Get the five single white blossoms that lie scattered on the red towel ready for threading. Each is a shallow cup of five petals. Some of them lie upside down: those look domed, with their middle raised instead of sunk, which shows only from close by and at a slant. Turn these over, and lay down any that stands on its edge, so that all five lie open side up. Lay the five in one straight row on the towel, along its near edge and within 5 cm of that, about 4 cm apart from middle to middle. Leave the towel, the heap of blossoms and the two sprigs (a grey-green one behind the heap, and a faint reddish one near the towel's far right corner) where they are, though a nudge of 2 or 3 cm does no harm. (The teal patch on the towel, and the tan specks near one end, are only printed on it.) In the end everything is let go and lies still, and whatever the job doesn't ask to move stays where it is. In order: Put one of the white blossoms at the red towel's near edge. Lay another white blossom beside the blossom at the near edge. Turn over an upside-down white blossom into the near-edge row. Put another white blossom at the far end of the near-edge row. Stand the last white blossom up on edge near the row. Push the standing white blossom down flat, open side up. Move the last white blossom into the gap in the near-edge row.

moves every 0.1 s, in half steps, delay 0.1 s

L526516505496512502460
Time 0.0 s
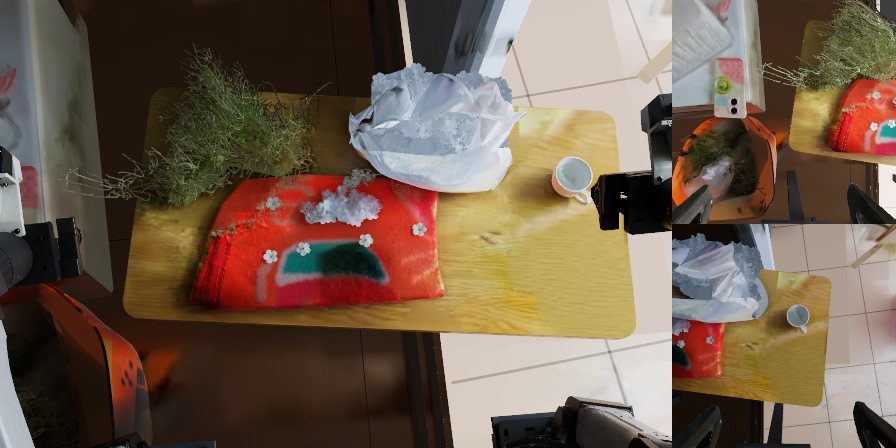C572 R589705329494588548599501511093 L412705314494588547599501511093

L551532510491522505460
L559538513491526507462
L560536517493528509482
L554534520495528509491
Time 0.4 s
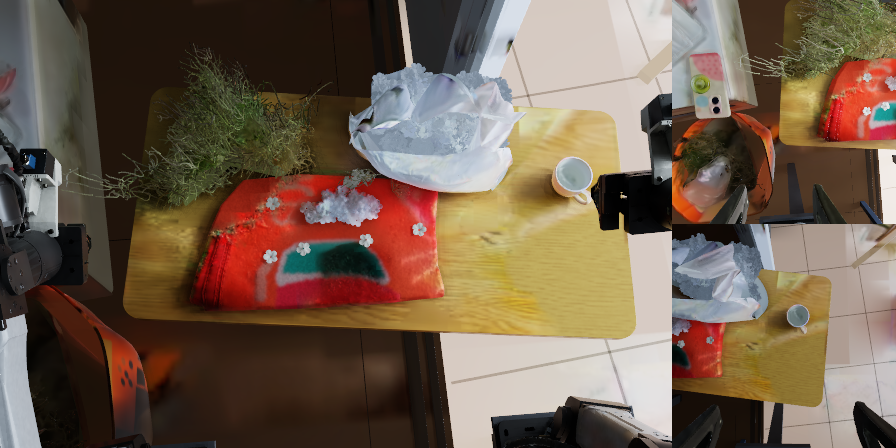C572 R589705329494588548599501511093 L419711314499591542600501501046

L550532522497526510500
L552538524495528509500
L555546527495530509500
L551544526495528509500
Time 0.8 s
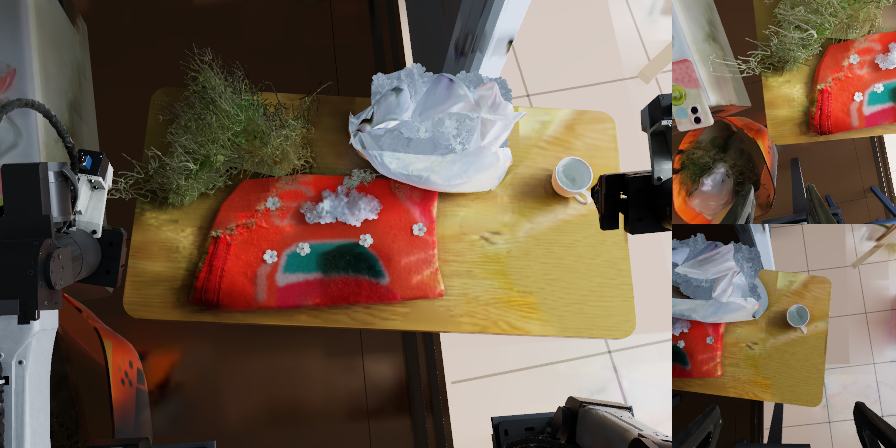C572 R589705329494588548599501511093 L430718316502593536599504484037

L553546526495530509500
L555546527495530509500
L551544526495528509500
L553550524493530509500
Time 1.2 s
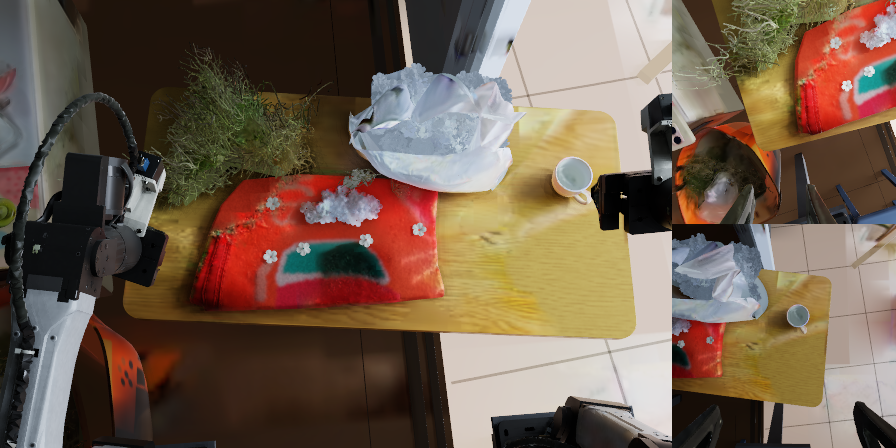C572 R589705329494588548599501511093 L438724317504595531595506469037

L553552524493532509500
L552548522495530509500
L554552522493532509500
L556556523493532509500
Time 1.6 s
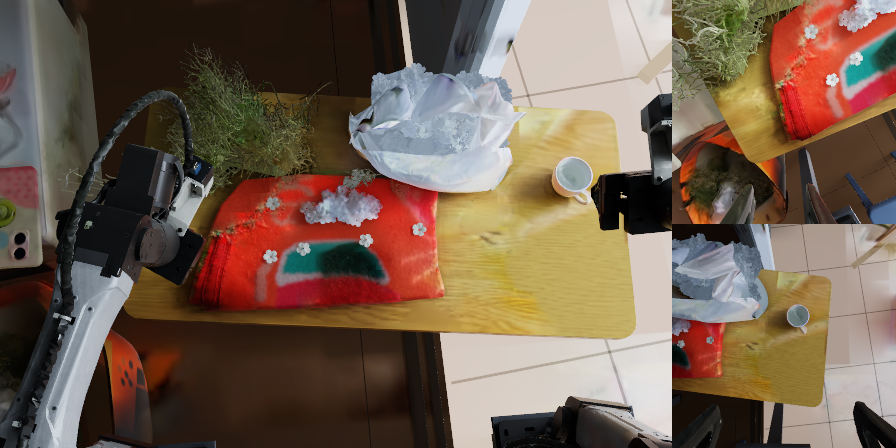C572 R589705329494588548599501511093 L449734320505597523588507452037

L550552520493530507500
L550558518493532507500
L552560520493534507500
L550556518493532507500
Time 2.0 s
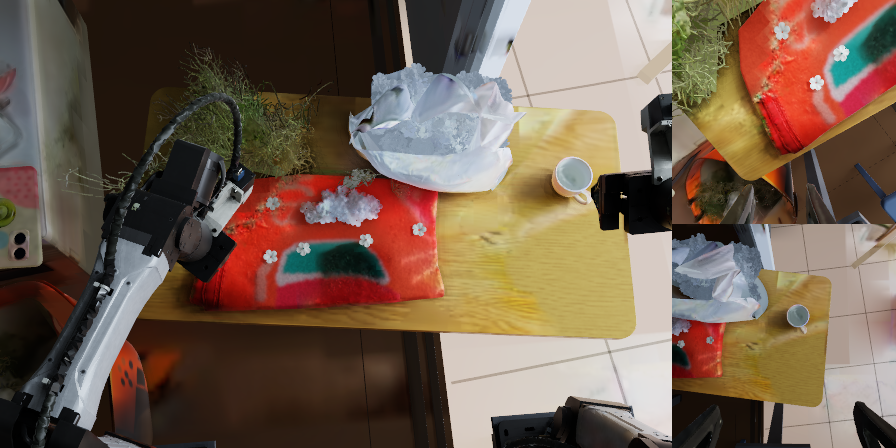C572 R589705329494588548599501511093 L457743322505598517579507439037

L550564518491534507500
L550566516491536507500
L545556515491532505500
L543558513491534505500
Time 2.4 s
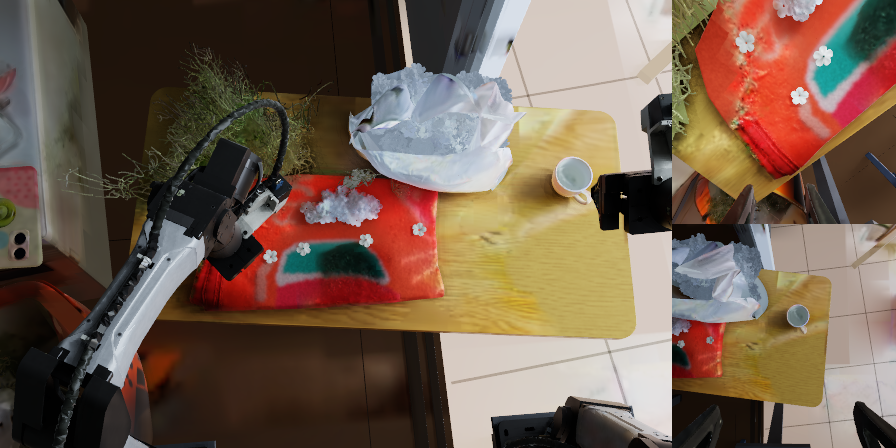C572 R589705329494588548599501511093 L464753324504599510567505426037

L539550515493532505500
L537544514496530504500
L532532516496526502500
L526524515498522502500
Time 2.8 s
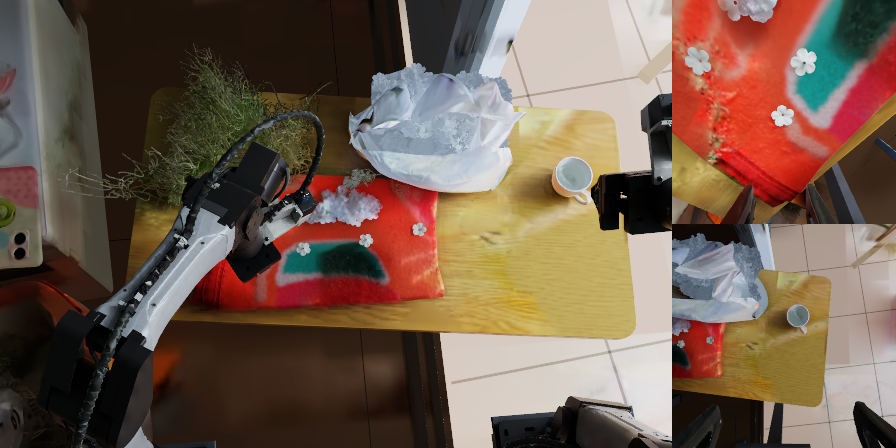C572 R589705329494588548599501511093 L469762324501600503556502417037

L522518515498520502500
L521518511498520502500
L517518508496518502500
L515516508496516502500
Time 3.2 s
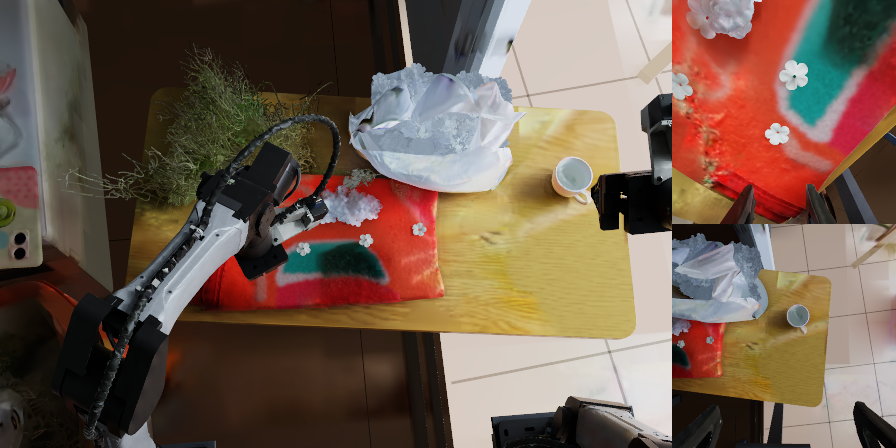C572 R589705329494588548599501511093 L471766325500600501548501412037

L515514508498514502500
L515514508498514500500
L515512506498514500500
L511508507498510500500
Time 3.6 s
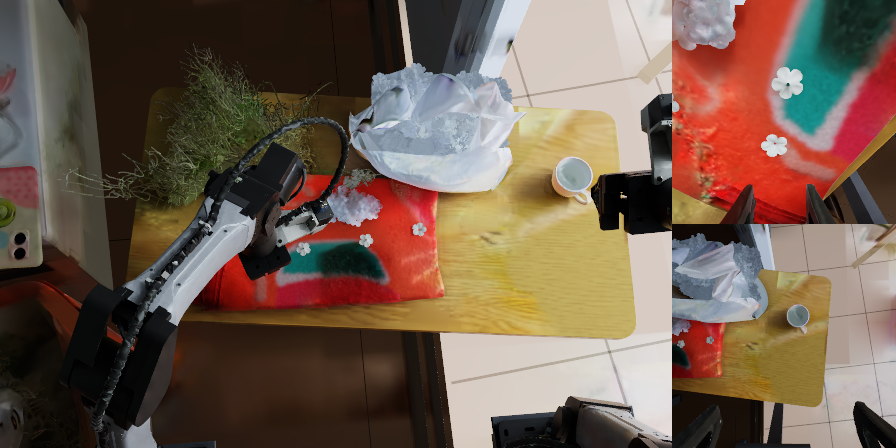C572 R589705329494588548599501511093 L472769325499600500543500410037

L511504505498508500500
L511500505
L509500505
L510500503
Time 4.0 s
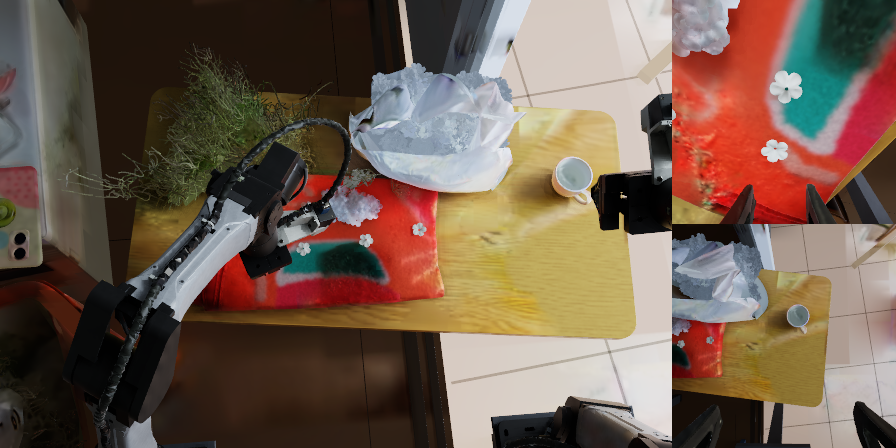C572 R589705329494588548599501511093 L473770326499600499541500409037

L510500503
L508500501
L504502498
L500500496
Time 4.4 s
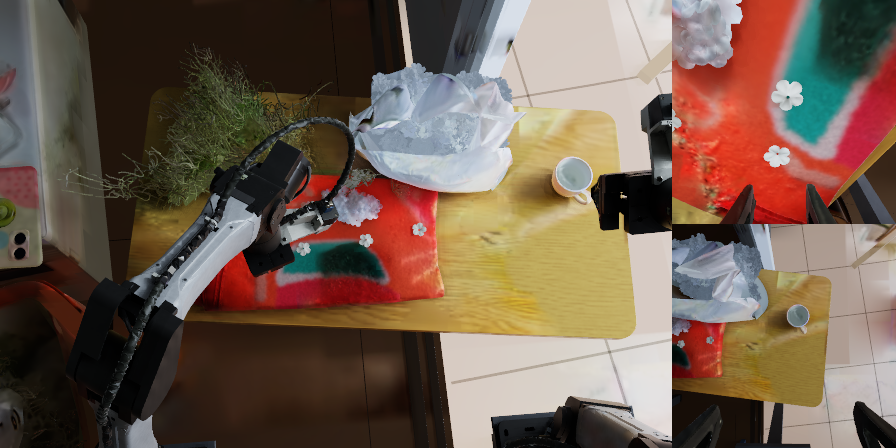C572 R589705329494588548599501511093 L474770327499600500540500408037

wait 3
L502510500
L502518500
L504522502
L504524502
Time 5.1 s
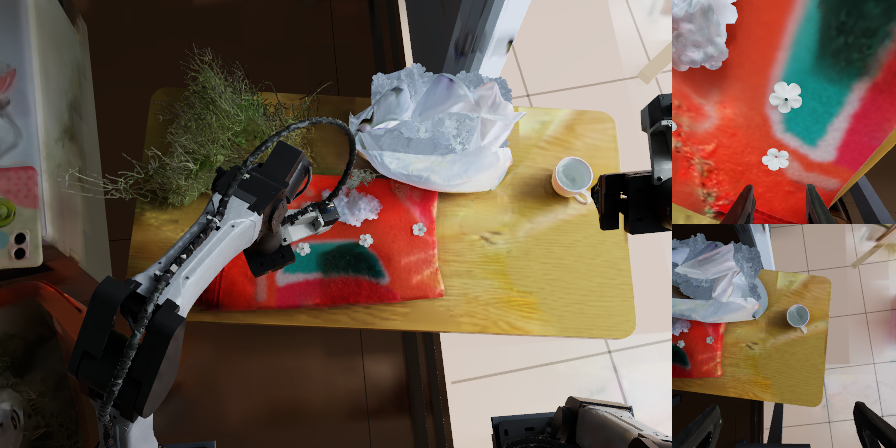C572 R589705329494588548599501511093 L474771327499600499539499408037

L504524504
L504520502
L502522500
L500526498
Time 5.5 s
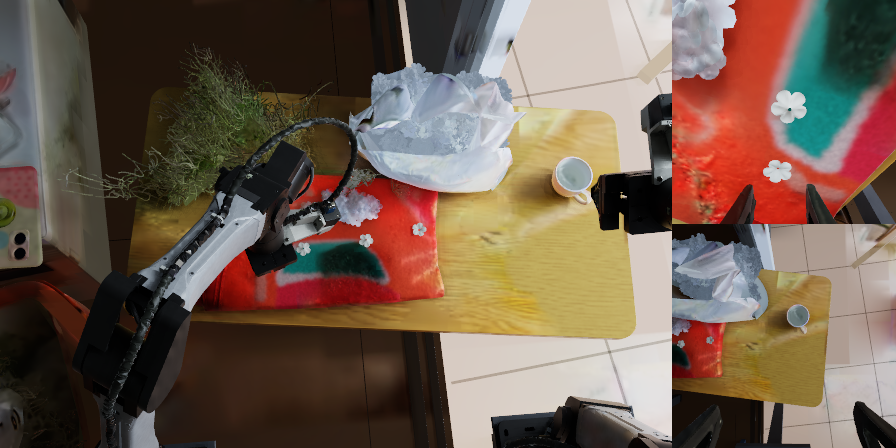C572 R589705329494588548599501511093 L475773327499600499539499408037

L498524496
L497522494
L499516494
L499514494
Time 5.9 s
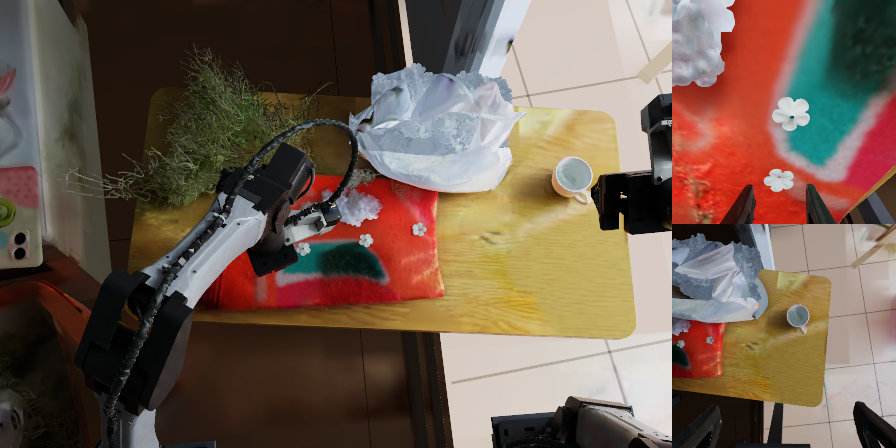C572 R589705329494588548599501511093 L475774328499600499539500408037

L497512494
L497512494
L497510494
L498506498
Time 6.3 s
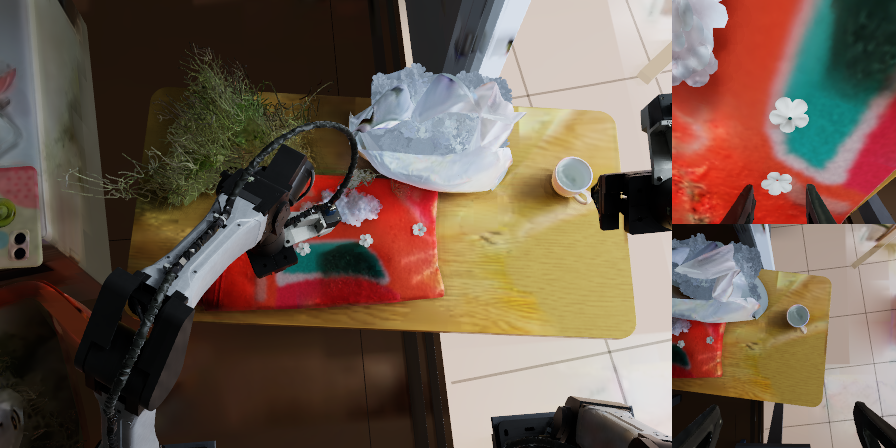C572 R589705329494588548599501511093 L475775327499600499539499408037

hold
hold
hold
hold
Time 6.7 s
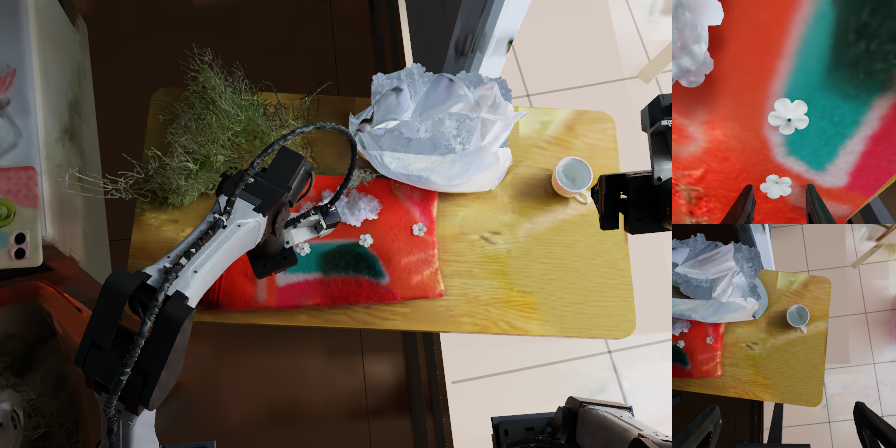C572 R589705329494588548599501511093 L475776327499600499539500408037

L498506500
L498510500
L498514500
L500512500
L500512502
L500500500
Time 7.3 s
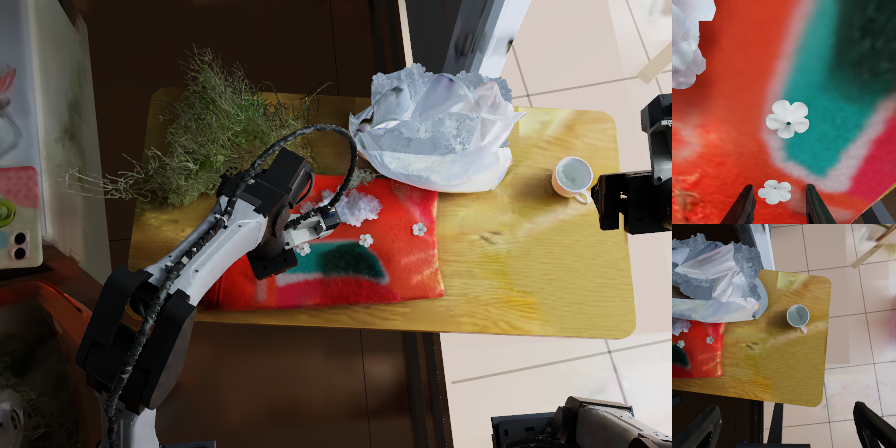C572 R589705329494588548599501511093 L475777327499600499539499408037

hold
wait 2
L500500500500500500474
L500500500500500500474
L500500496498500500485
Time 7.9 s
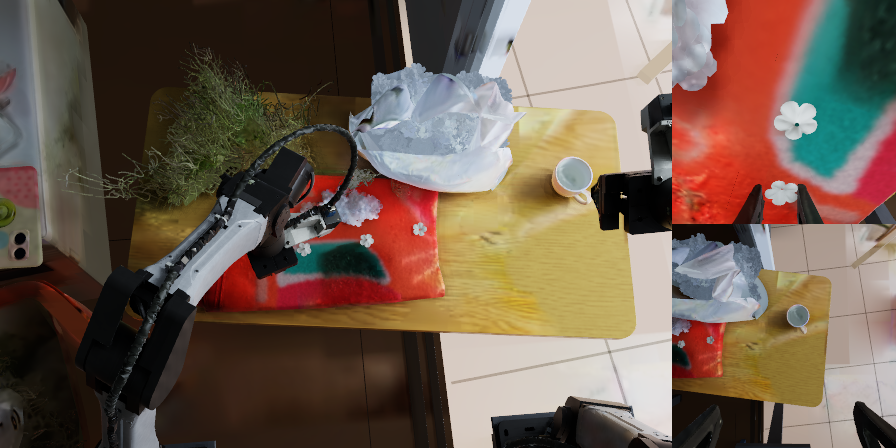C572 R589705329494588548599501511093 L475777328499600500539501408025

L499502492
L499500492
L499500494
L499500494498500500507
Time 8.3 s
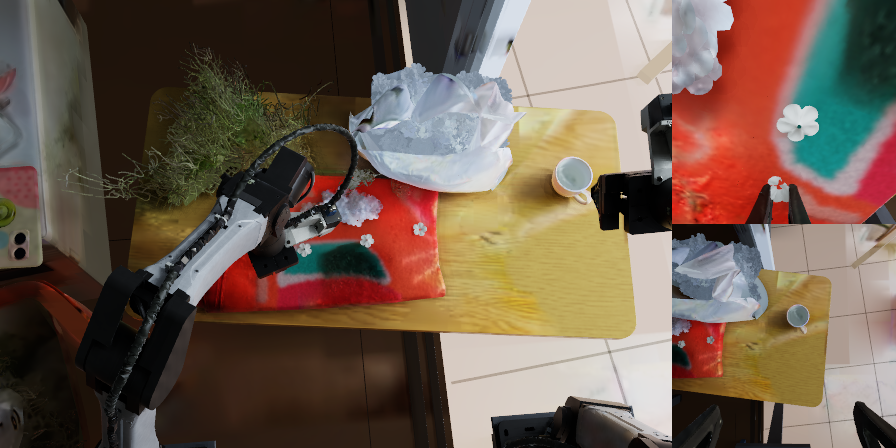C572 R589705329494588548599501511093 L475777328500600501539501408014

L496500496
L496500496
L496500496
L496500498
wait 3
L498484498500506502500
L498468498500512502500
L502448486500522502500
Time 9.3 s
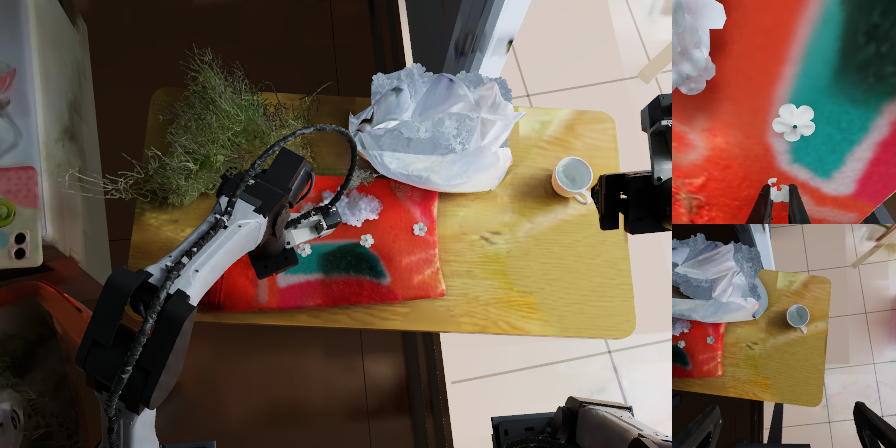C572 R589705329494588548599501511093 L475777328500600500539500408014

L507430475500530502500
L519434462504534498500
L529442461511534495500
L528458469511528495500
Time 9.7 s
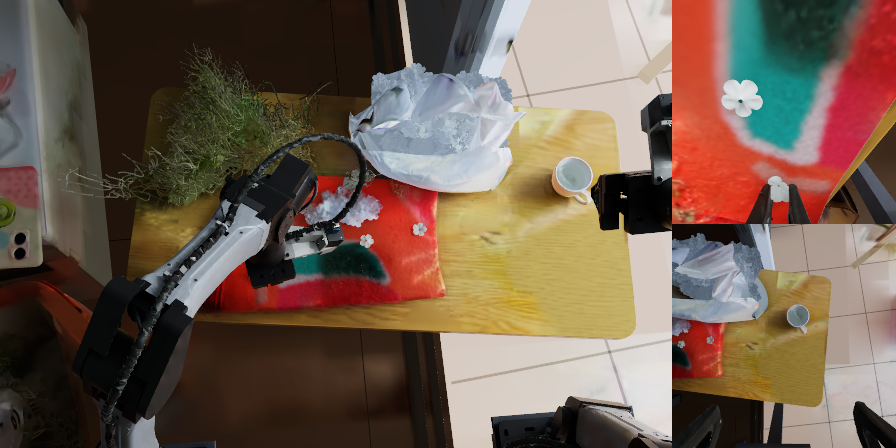C572 R589705329494588548599501511093 L475773321497600494527495404014

L521484478508524497500
L515500494509518495500
L514506500511516495500
L519500510515514492500
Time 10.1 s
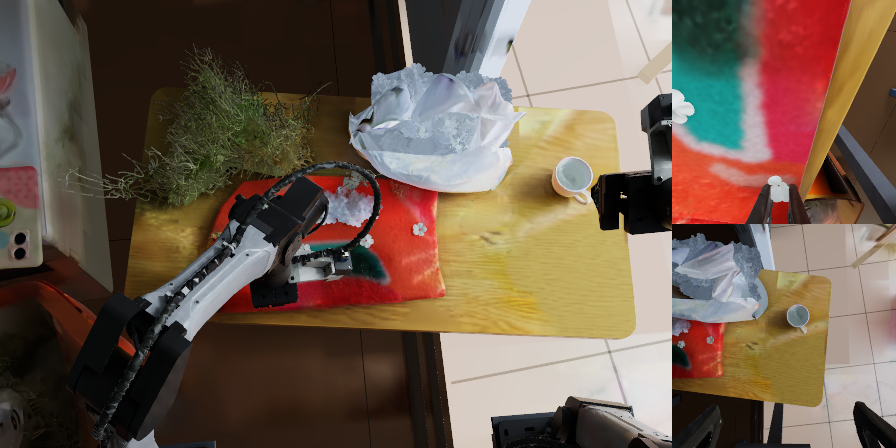C572 R589705329494588548599501511093 L476773313495600492516493402014

L526492517517514490500
L526490521517512490500
L523486525517510490500
L521488527517508490500
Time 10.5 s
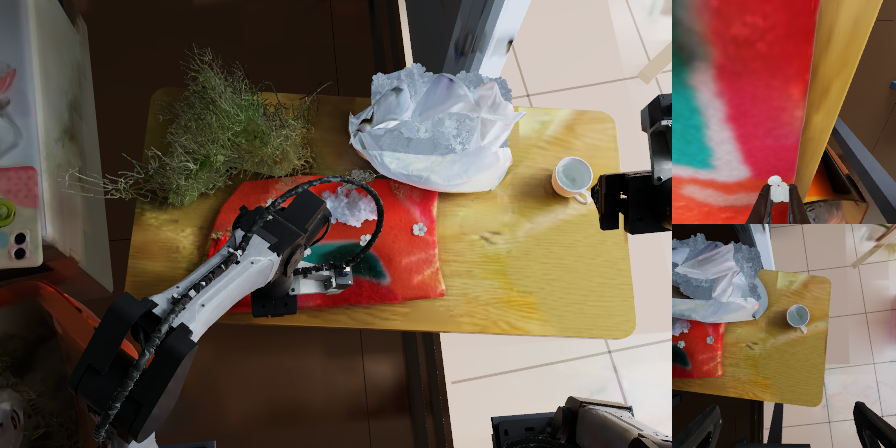C572 R589705329494588548599501511093 L477776310494599491511492401014

L519492528517506490500
L519490528517504490500
L519488528515502492500
L519488526515502492500
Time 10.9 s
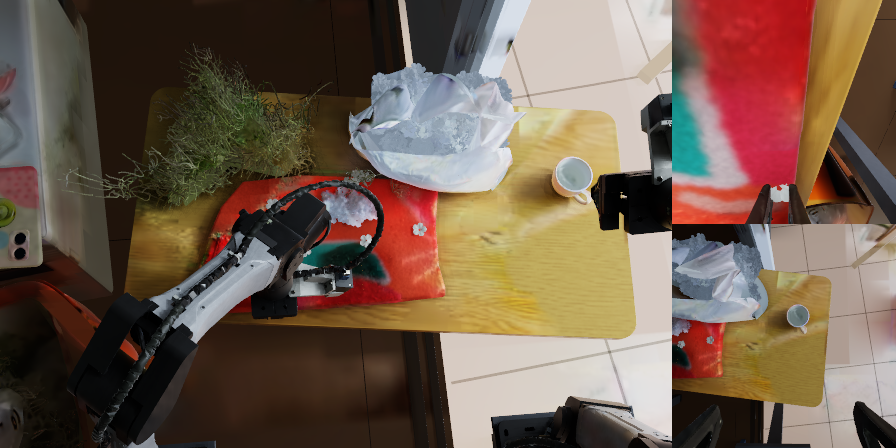C572 R589705329494588548599501511093 L477777310495600493509493401014

L517486526515502494500
L517488526513502493500
L517486526513502493500
L517488526513502493500
L517488524513502493500
L514488522511502495500
L507488513506502497500
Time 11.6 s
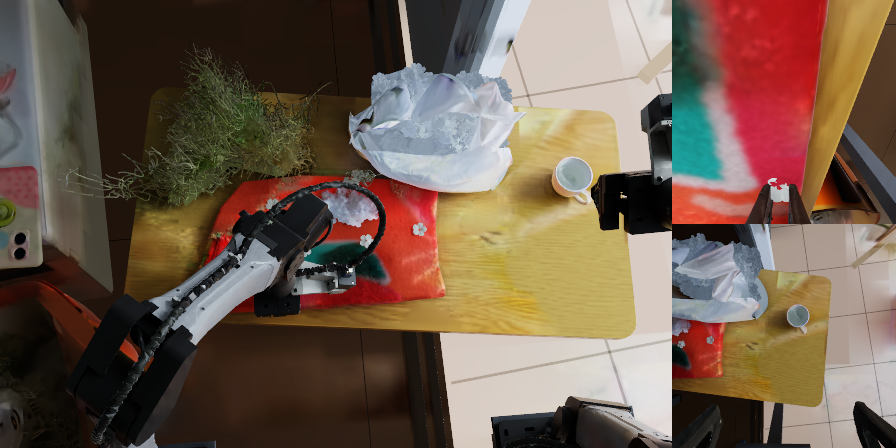C572 R589705329494588548599501511093 L479777312497600496508497400014

L501490508
L498492502
L496494500
L496498498
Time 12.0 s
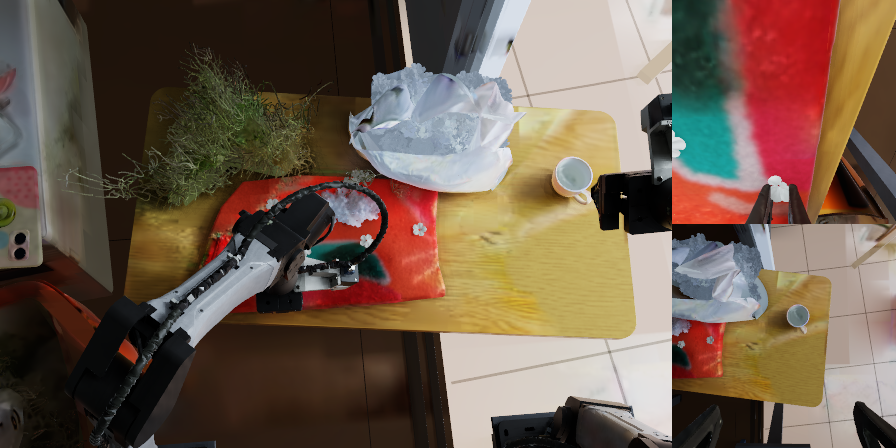C572 R589705329494588548599501511093 L480776314499600499507499400014

L496500498
L496500498
L496500498
L496500498
L496500498
L498502498
L498502498
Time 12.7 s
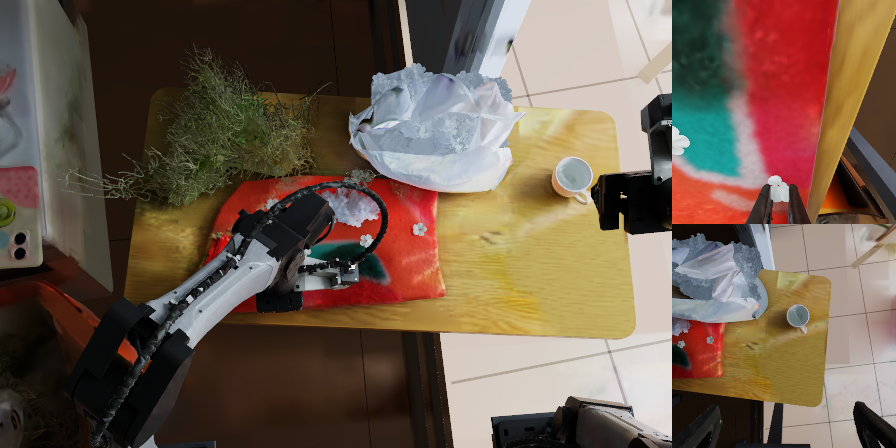C572 R589705329494588548599501511093 L480775314499600499507499400014

hold
hold
L500502498500500500523
L500502498500500500523
L500502498500500500514
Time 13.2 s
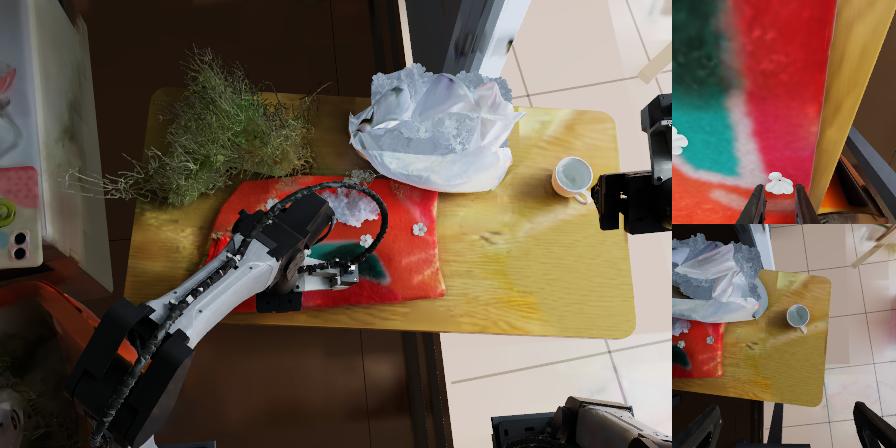C572 R589705329494588548599501511093 L479775314499600499507499400029

hold
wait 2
L500486500
L500470500
L498458520
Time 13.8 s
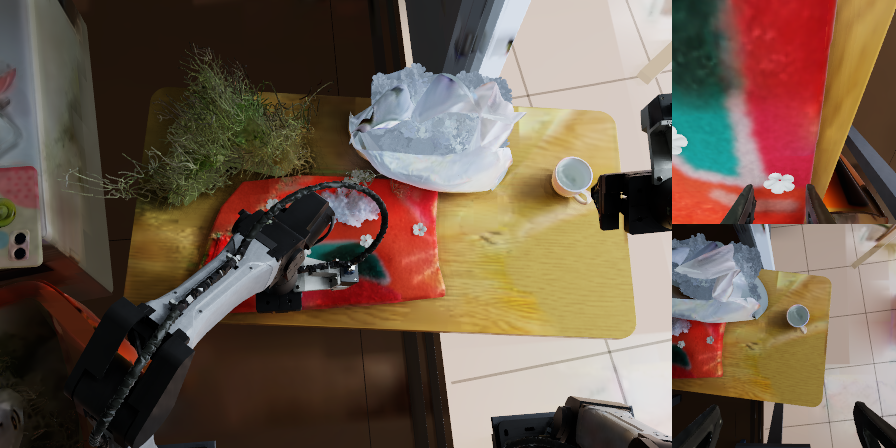C572 R589705329494588548599501511093 L479775313499600499507499400036

L497448540
L492460566500502500500
L483482577
L480508554491504507500
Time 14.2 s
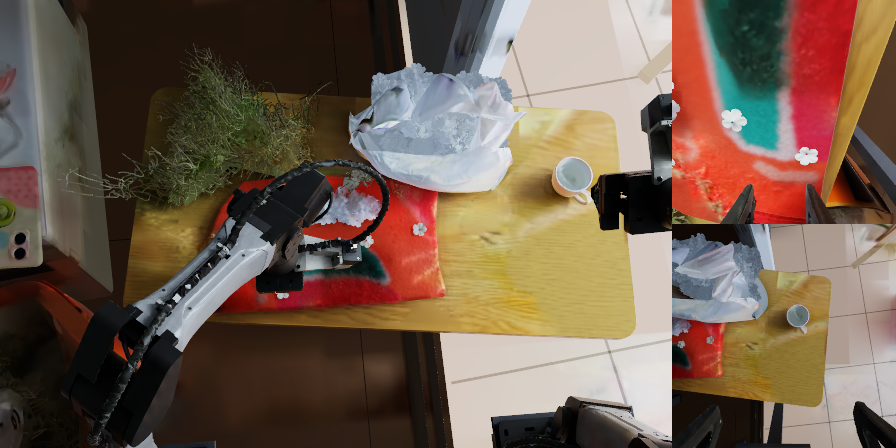C572 R589705329494588548599501511093 L481766322502600504507503400036

L478526550489504509500
L480528552489506507500
L485522559491504505500
L483526562494504503500
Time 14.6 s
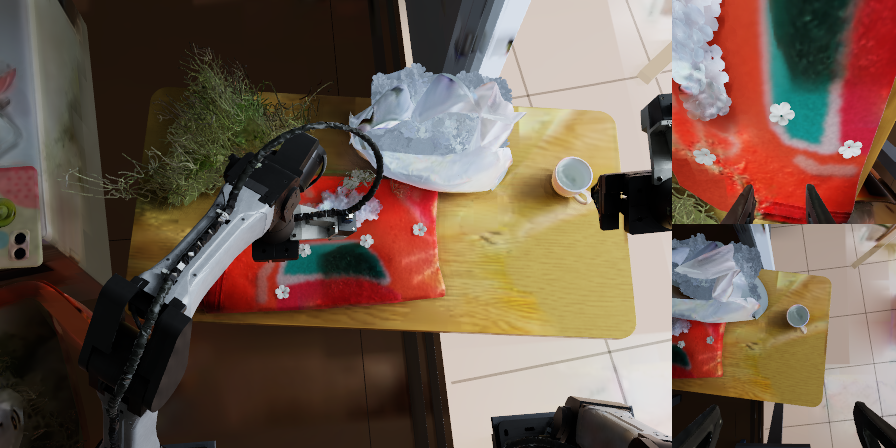C572 R589705329494588548599501511093 L479766330500600501506501400036

L484528550491504505500
L485530543491504505500
L488530535491504505500
L487532525491502505500
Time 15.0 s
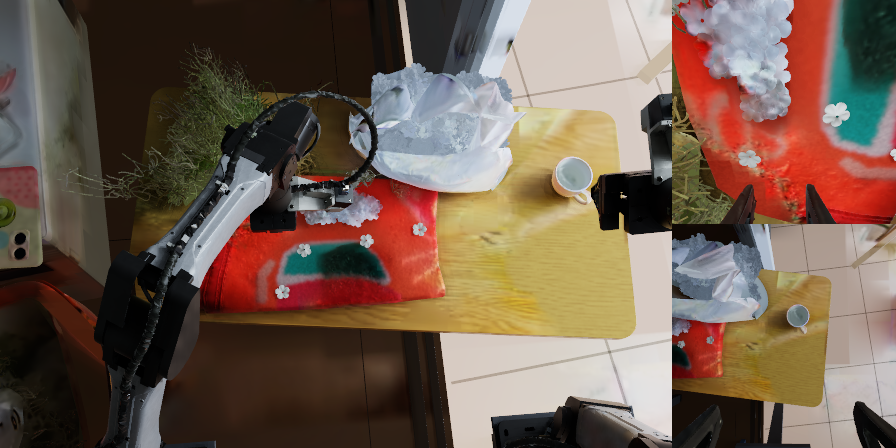C572 R589705329494588548599501511093 L478767342501600503505503400036

L487532521491502505500
L488532517492502503500
L488532515492502503500
L488532515492500503500
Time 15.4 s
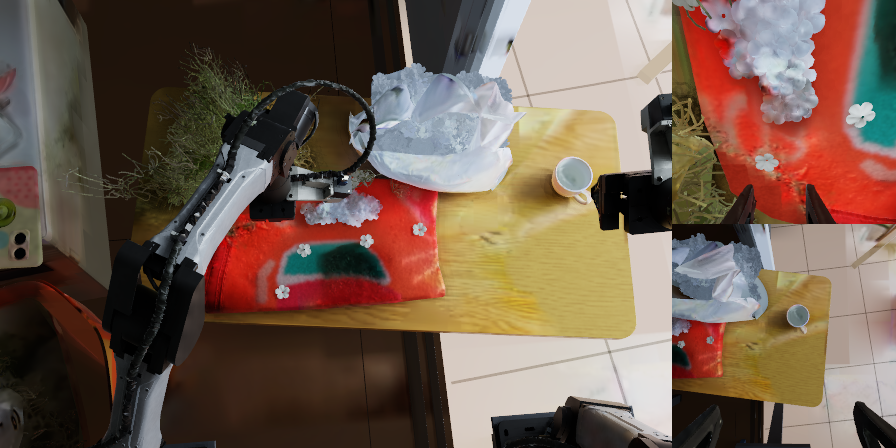C572 R589705329494588548599501511093 L477768346500600502504502400036

L490532515494500503500
L492532515494500503500
L491532509492500503500
L491528507494500503500
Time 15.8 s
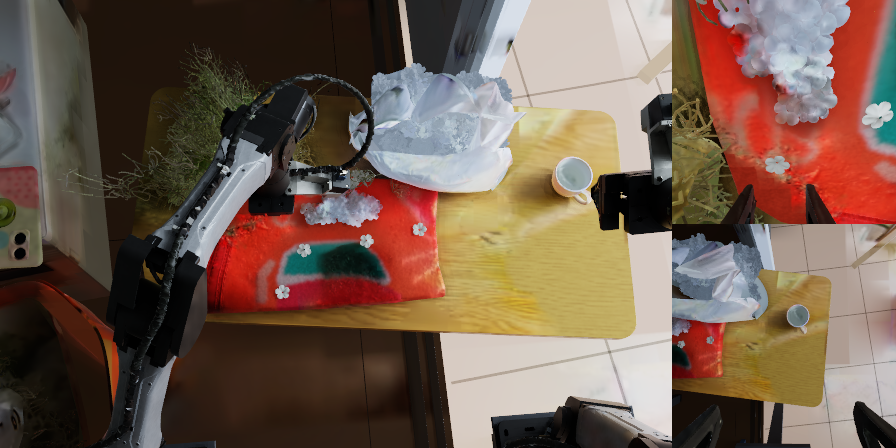C572 R589705329494588548599501511093 L477769349500600502503502400036

L490528501492500503500
L492526499494500503500
L492526497494500503500
L492526499494500503500
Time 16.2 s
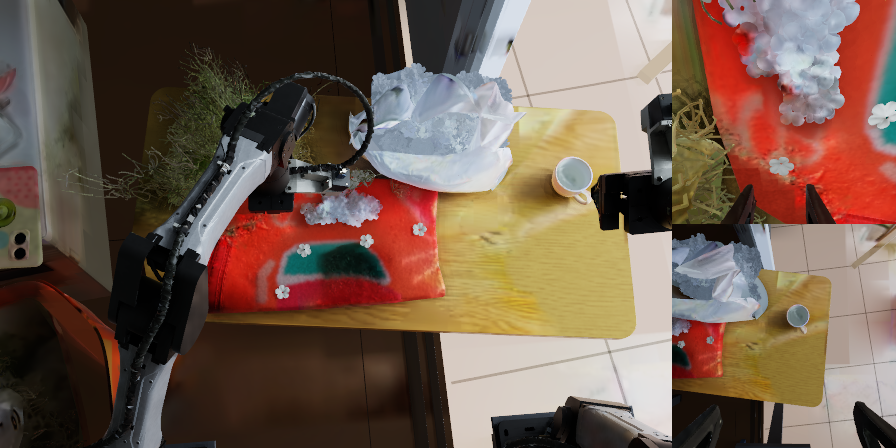C572 R589705329494588548599501511093 L477770349500600502503502400036

L492522499494500503500
L494516499
L498504500
L500496500
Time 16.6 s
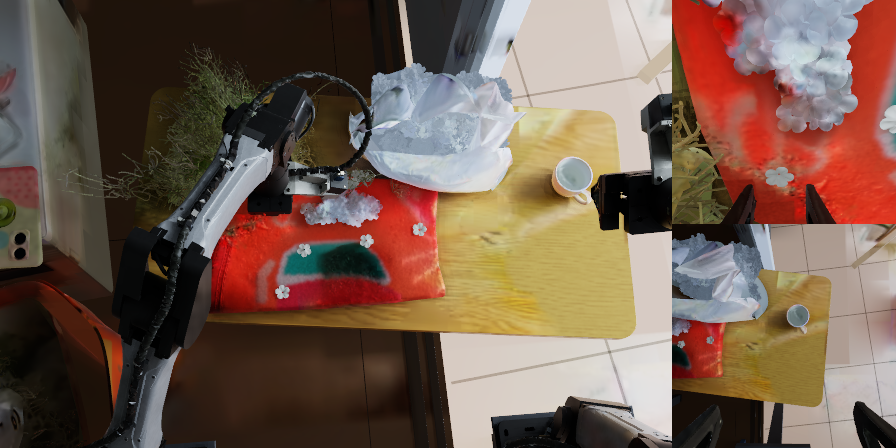C572 R589705329494588548599501511093 L475773349498600499503499400036

L502496500
L502496500
hold
hold
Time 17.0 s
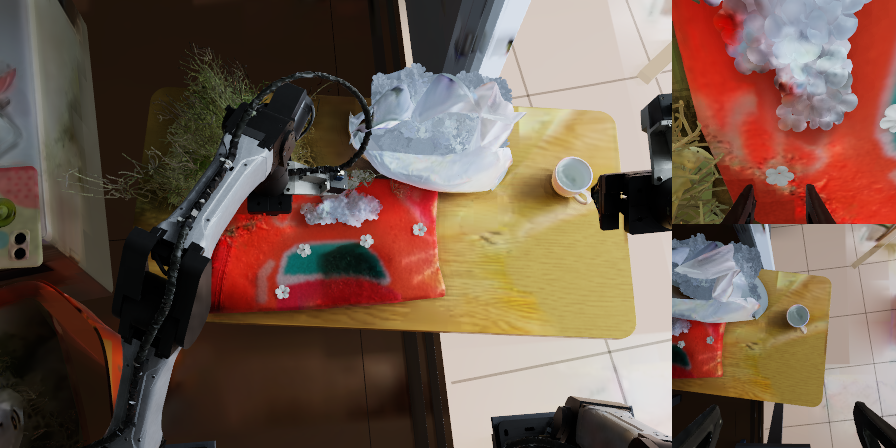C572 R589705329494588548599501511093 L475773349498600499503499400036

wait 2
L498504500
L496510498
L494512497
L494518497
L496522500
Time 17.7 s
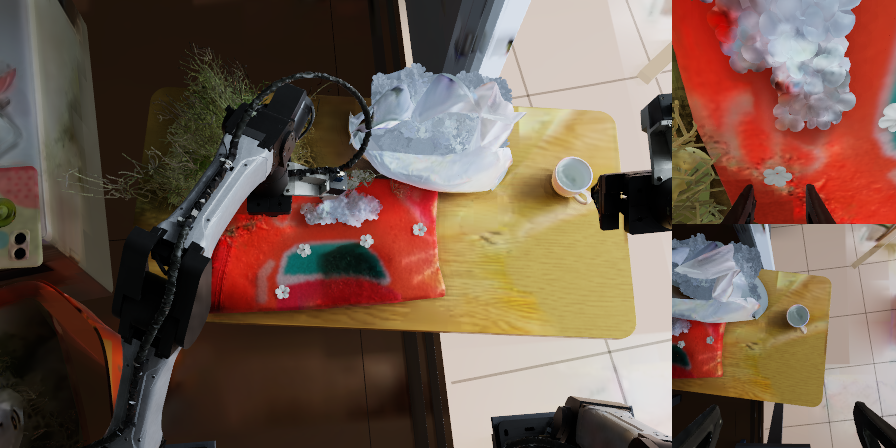C572 R589705329494588548599501511093 L475774349498600498503498400036

L498518502
L498516502
L496512502
L496512500
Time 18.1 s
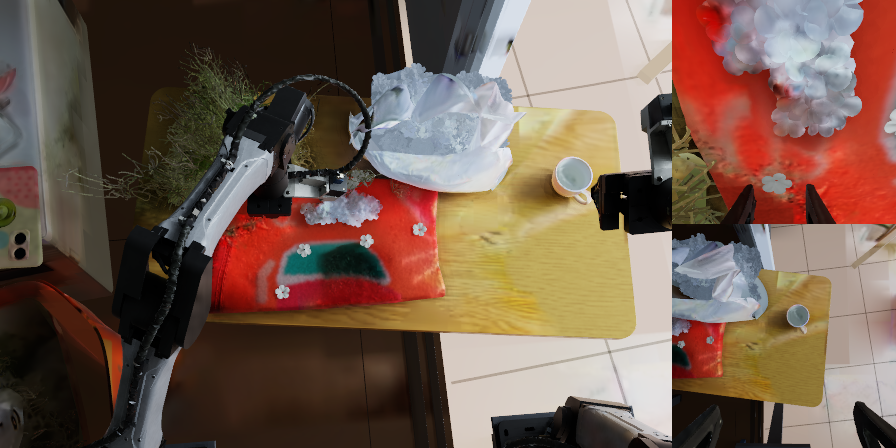C572 R589705329494588548599501511093 L475775349498600498503498400036

L496510500
L496510500
L496508500
L498504500
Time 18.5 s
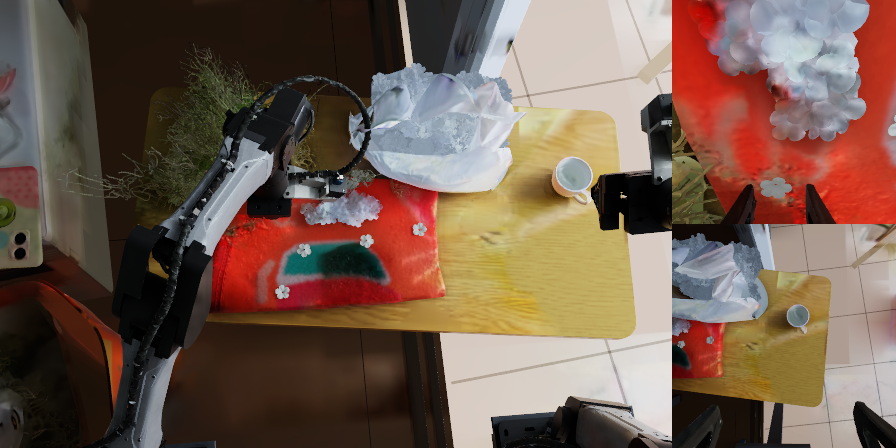C572 R589705329494588548599501511093 L475776349498600498503498400036

hold
hold
hold
hold
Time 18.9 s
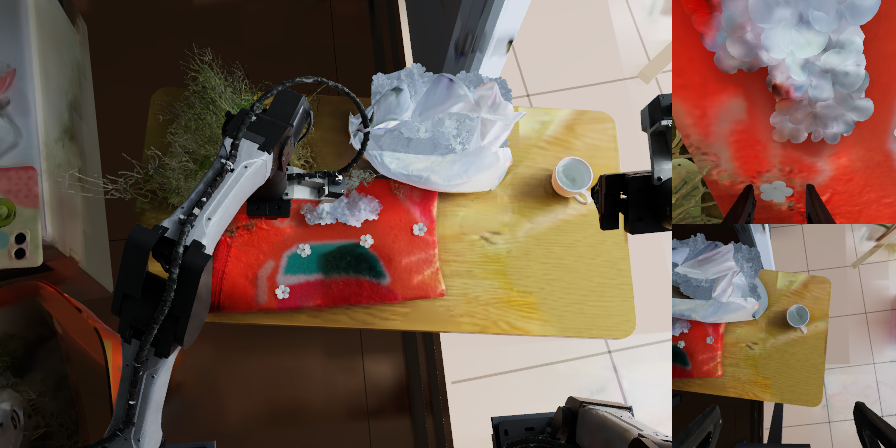C572 R589705329494588548599501511093 L475777349498600498503498400036

L500500500
L500504500
L500508500
L500510500
L500512500
L500500500
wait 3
L500500500500500500474
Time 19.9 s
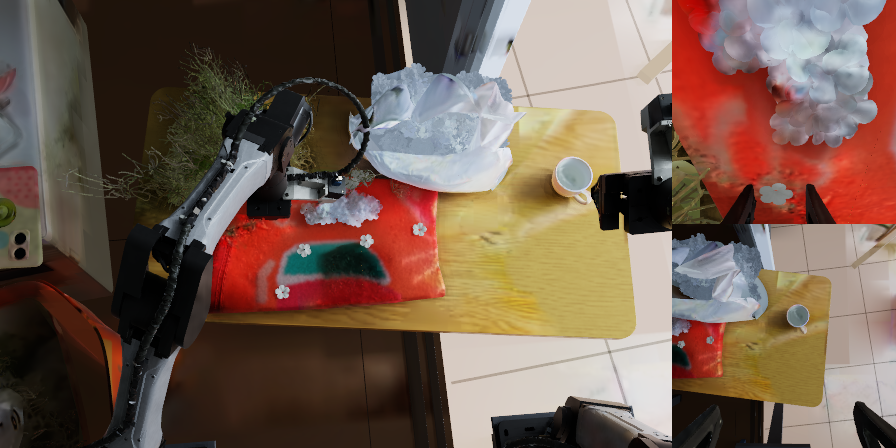C572 R589705329494588548599501511093 L475777349498600498503498400036

L500500500500500500474
L500500496498500500486
L501502494
L501502494
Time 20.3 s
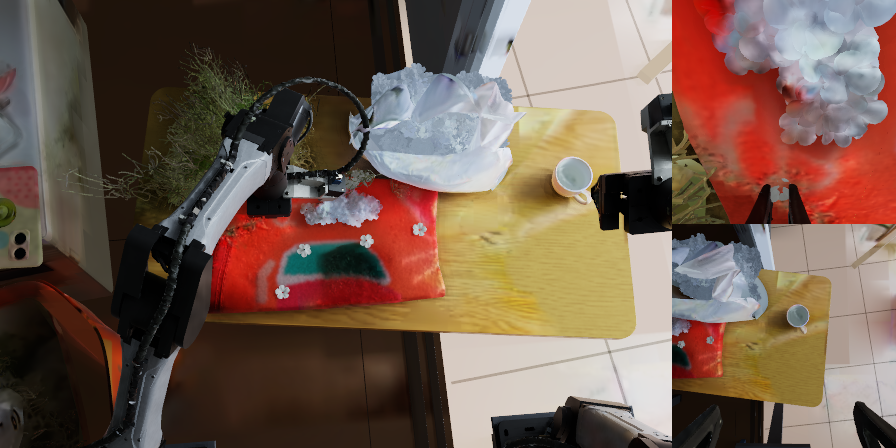C572 R589705329494588548599501511093 L475777350498600500503500400014

L501502494
L500502496
L500502496
L500502496
L500502496
L500500496
L500500496
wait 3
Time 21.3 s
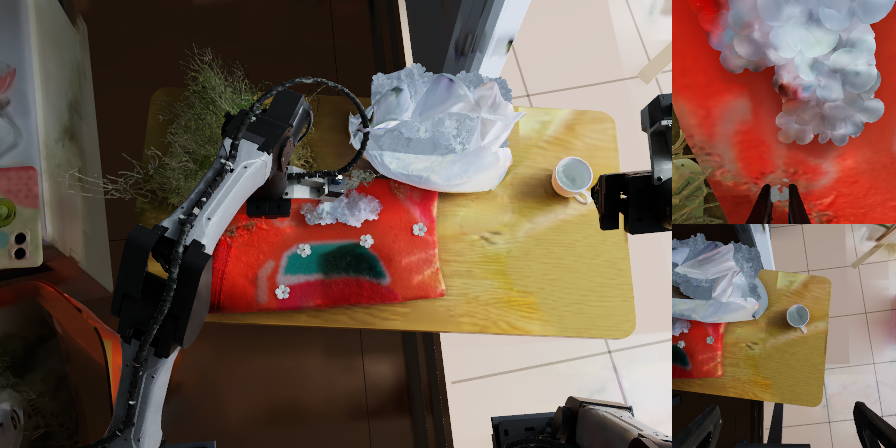C572 R589705329494588548599501511093 L475777349498600499503499400013

hold
hold
L502484502
L502468502
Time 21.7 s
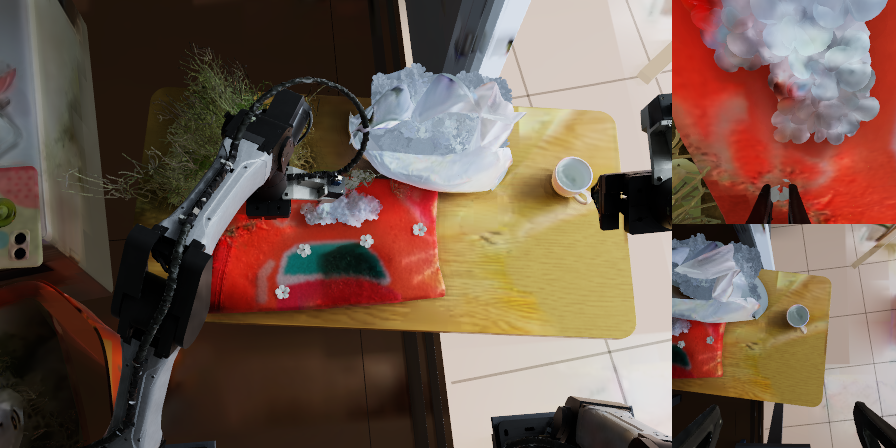C572 R589705329494588548599501511093 L474777349498600498503498400013

L510450487
L517438474504498498500
L528440453504496498500
L538436436508496497500
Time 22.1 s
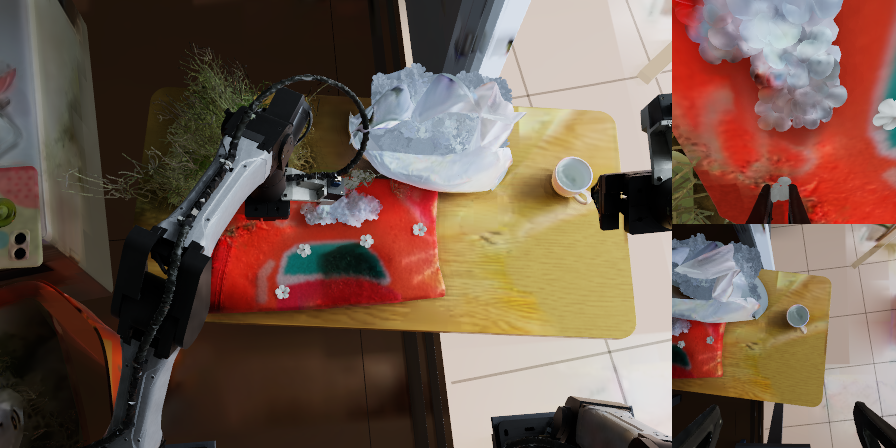C572 R589705329494588548599501511093 L474774346497600495504495400013

L545446423509496495500
L545460423511494495500
L538472448513492493500
L540482454513490493500
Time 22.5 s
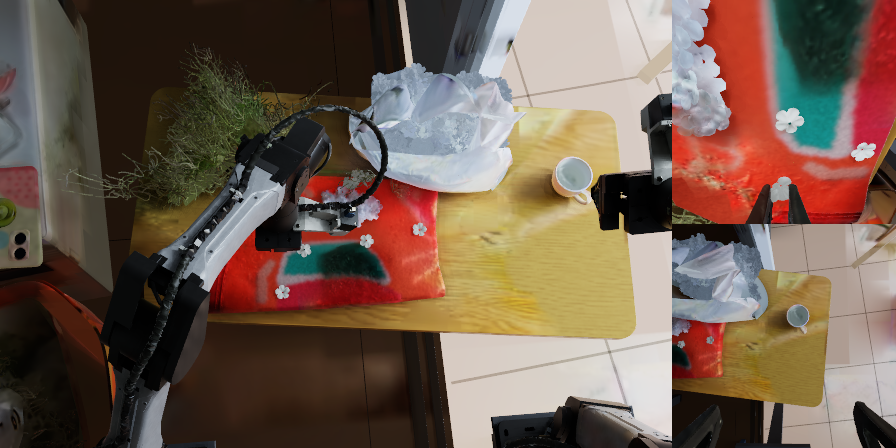C572 R589705329494588548599501511093 L479769331496600493503493400013

L541488457515490492500
L544490451515492492500
L538484472515494492500
L534490486515492492500
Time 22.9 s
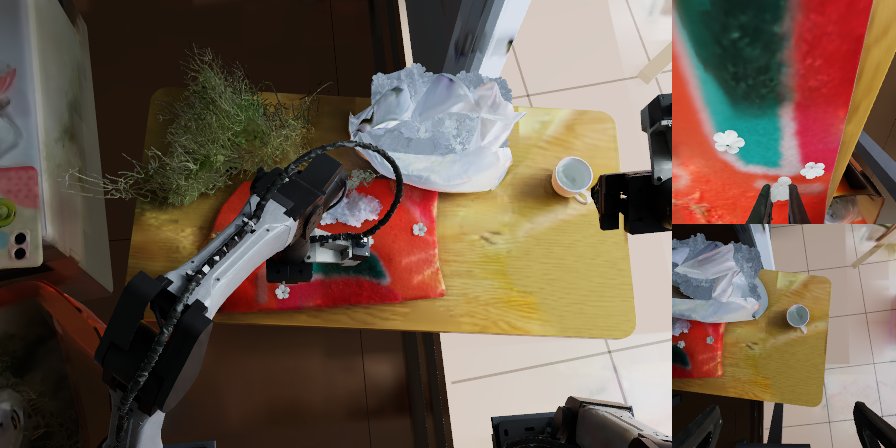C572 R589705329494588548599501511093 L483771320495600492504492400013

L529498493515492492500
L523506489513492491500
L525502489513496491500
L527496495515496490500
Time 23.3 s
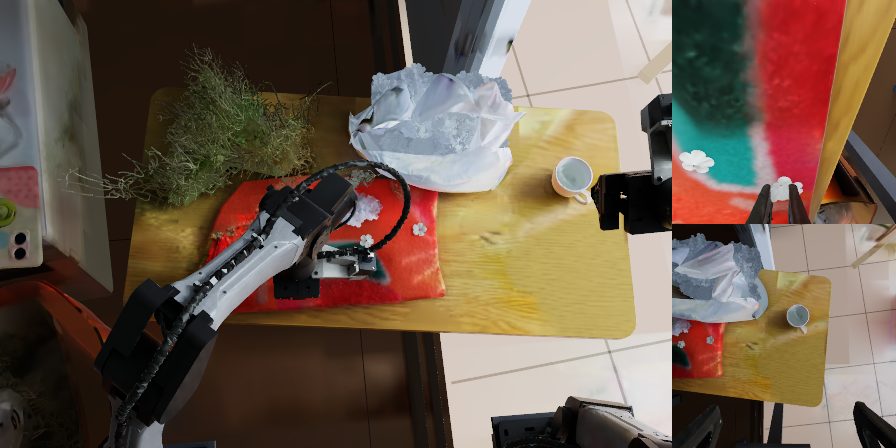C572 R589705329494588548599501511093 L485774316495600492506492400013

L528490503515496490500
L524490505515496490500
L523488507515496492500
L519492506513496491500
